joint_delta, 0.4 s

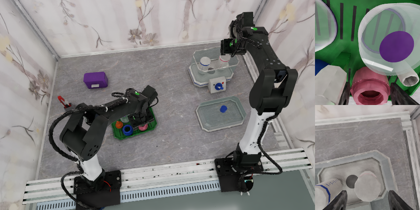R joints -4 117 108 -49 -1 0, 516 -361 176, 52 -5 -85, -10 -99 0, 62. L joints -43 105 66 -50 1 -62, 238 97 30, 0 0 -100, 37 -93 0, 57. Camera -108 42 872, 46 -3 -89, -11 -99 -2

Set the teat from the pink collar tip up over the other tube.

R500500500500500500501 L503468552413500503499
